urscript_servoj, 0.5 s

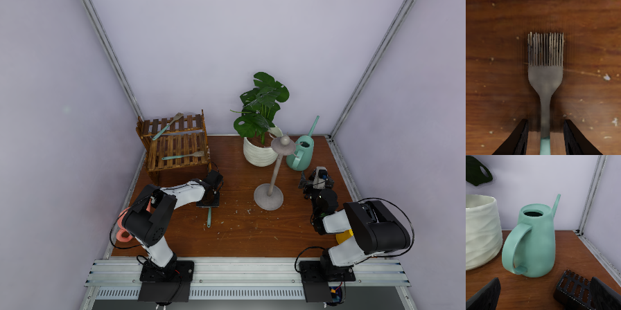R joints 4 90 10 76 12 -3, 364 -312 149, 99 -12 -7, -12 -99 6, 91. L joints -29 97 51 -30 -7 -29, 288 165 14, 24 -1 -97, 0 -100 1, 38. Camera -116 52 883, 63 0 -78, 0 -100 0
servoj([0.0675, 1.5681, 0.1809, 1.3289, 0.2033, -0.0481]) # right
rq_move(0) # right
servoj([-0.5068, 1.7004, 0.8819, -0.5185, -0.1144, -0.5047]) # left
rq_move(148) # left

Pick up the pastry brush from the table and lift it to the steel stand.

servoj([-0.5061, 1.7023, 0.8819, -0.5131, -0.1237, -0.5077]) # left
rq_move(162) # left
